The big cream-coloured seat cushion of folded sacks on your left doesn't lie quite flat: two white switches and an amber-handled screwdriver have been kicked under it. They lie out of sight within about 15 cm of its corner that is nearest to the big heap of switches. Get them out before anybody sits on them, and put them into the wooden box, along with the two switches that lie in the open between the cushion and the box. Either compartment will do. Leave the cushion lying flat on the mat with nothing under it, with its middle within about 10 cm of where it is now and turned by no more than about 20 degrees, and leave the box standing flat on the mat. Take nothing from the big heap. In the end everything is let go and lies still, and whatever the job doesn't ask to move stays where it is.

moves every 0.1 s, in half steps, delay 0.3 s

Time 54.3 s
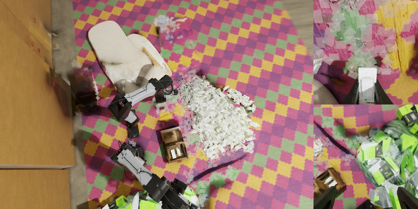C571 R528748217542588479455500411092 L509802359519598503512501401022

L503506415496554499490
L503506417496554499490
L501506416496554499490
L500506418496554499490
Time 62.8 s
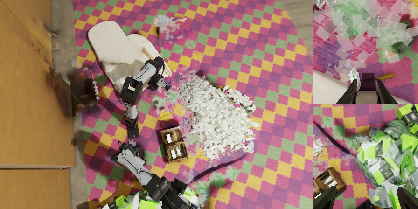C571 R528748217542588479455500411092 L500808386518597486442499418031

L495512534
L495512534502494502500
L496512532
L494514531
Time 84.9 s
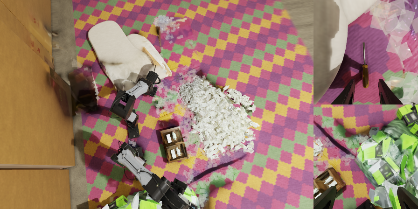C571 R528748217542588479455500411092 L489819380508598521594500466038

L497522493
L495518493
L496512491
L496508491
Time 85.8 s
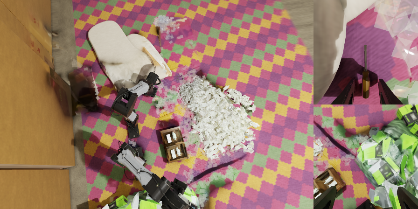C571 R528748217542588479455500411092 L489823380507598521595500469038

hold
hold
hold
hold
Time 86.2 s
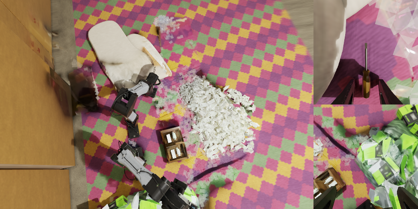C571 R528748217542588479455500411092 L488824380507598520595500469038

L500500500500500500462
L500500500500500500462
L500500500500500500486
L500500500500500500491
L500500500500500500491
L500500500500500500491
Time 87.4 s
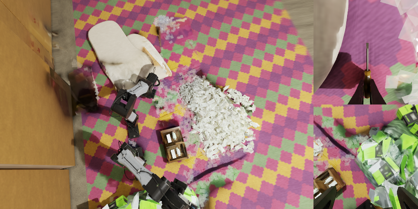C571 R528748217542588479455500411092 L486817375503599514595501469011

L543444450509514494491
L544452444509514494491
L545462442508512491491
L543470439507512493491
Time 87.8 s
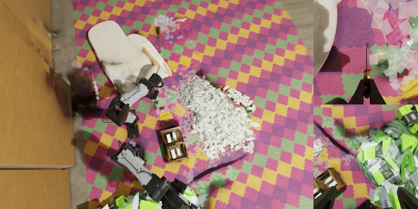C571 R528748217542588479455500411092 L491807367506599516592501460011

L538480434505510495491
L535486430503510496491
L531490427503508496491
L527492426503508496491
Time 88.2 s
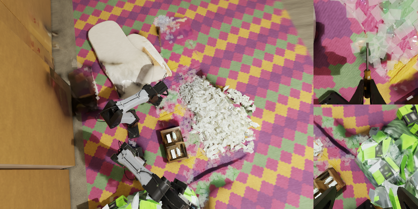C571 R528748217542588479455500411092 L499803354510598517586501448011

L525494426502508498491
L525494426500508498491
L525494426500508498491
L529494428500508500491
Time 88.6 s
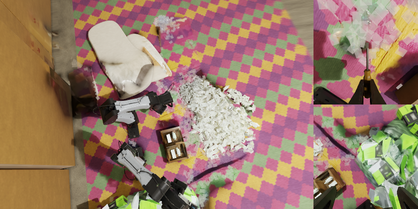C571 R528748217542588479455500411092 L504802343512598517580500440011

L533492427502508498491
L539486428503508496491
L545480428502510492491
L548478426502510492491
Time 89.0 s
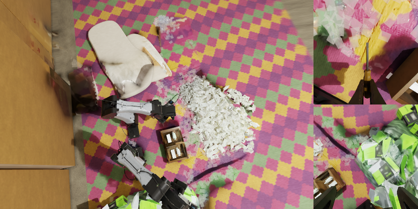C571 R528748217542588479455500411092 L508804329512598515574501432011

L546480424500510492491
L549480422500510492491
L551480423500512492491
L553480419500512492491
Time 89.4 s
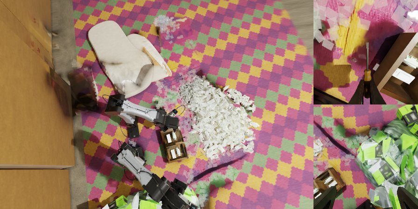C571 R528748217542588479455500411092 L512804317511598515567503426011

L550494424498512491491
L545508432498510491491
L532506453499506494491
L524512472499504494491
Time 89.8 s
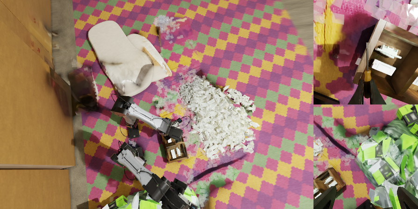C571 R528748217542588479455500411092 L517804304513598514560504420011

L522514482498502491491
L515520489499502494491
L501528496
L496528499
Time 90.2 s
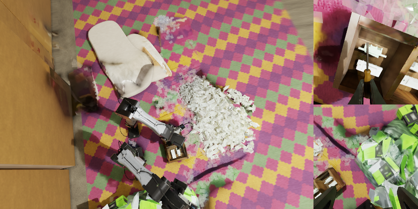C571 R528748217542588479455500411092 L521808298515598512557502418011

L496524497
L498520498
L498520498
L498520498
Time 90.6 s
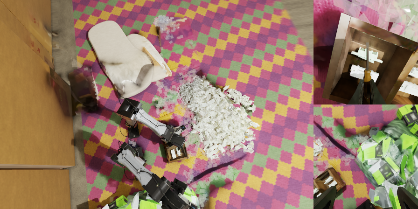C571 R528748217542588479455500411092 L522812297517598512557500418011

L498516498
L498510498
L498506498
L498504498
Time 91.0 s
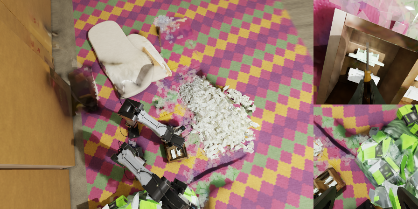C571 R528748217542588479455500411092 L522815297516598512557500418011

hold
hold
hold
hold
hold
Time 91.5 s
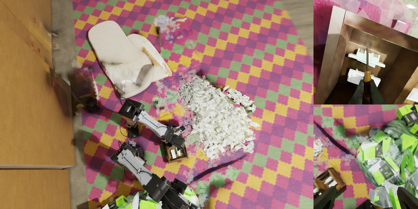C571 R528748217542588479455500411092 L522816297516598512557500418011

hold
hold
hold
L500500500500500500526
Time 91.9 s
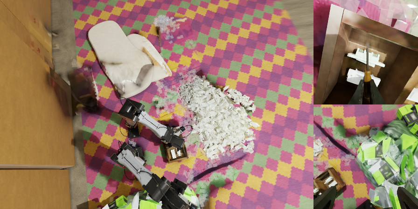C571 R528748217542588479455500411092 L522816297516598512556501417011

L500500500500500500526
L500500500500500500518
hold
hold
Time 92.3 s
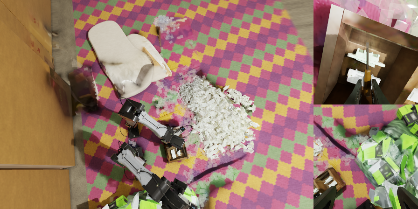C571 R528748217542588479455500411092 L522816297517598513556501417026

hold
L500470500
L500440500
L507402495
L525372487493500486500
L529358486491500484500
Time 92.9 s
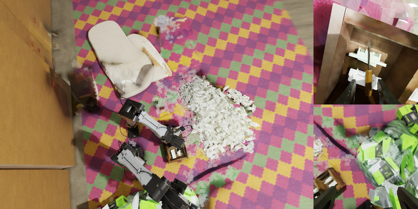C571 R528748217542588479455500411092 L521816298514598514556504417035

L523360488493500486500
L520402490493500486500
L518440491493500486500
L509466496496500491500
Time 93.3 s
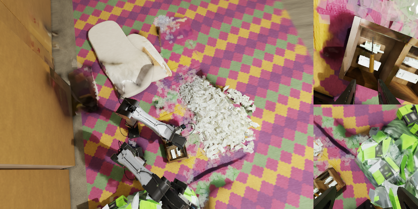C571 R528748217542588479455500411092 L520800298512598515556506418035

L507470495495500493500
L507470495495500493500
L509470496495500493500
L507476495495500493500
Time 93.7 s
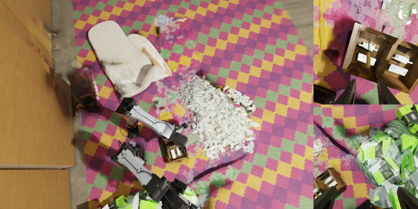C571 R528748217542588479455500411092 L522794297514598514556504417035

L505482497497500495500
L500490500
L500498500
hold
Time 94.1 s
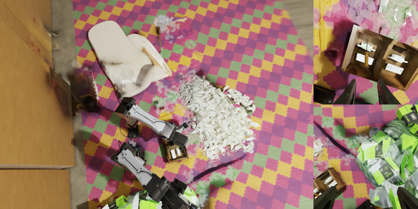C571 R528748217542588479455500411092 L523790296517598513556501417035

hold
hold
hold
hold
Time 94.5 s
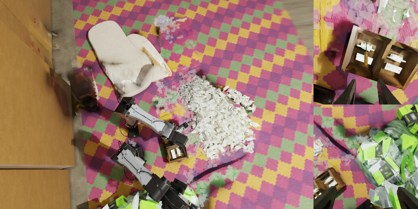C571 R528748217542588479455500411092 L523790296517598512556501417035

hold
hold
hold
hold
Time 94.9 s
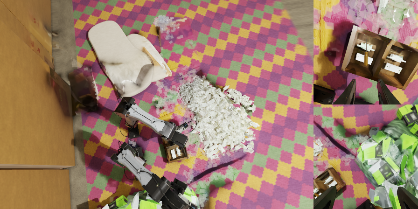C571 R528748217542588479455500411092 L523790296517598512556501417035

hold
hold
hold
hold
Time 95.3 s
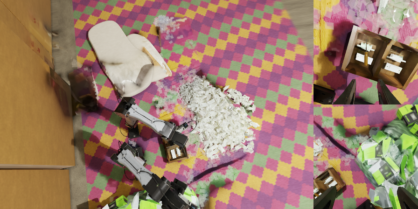C571 R528748217542588479455500411092 L523790296517598512556501417035

done
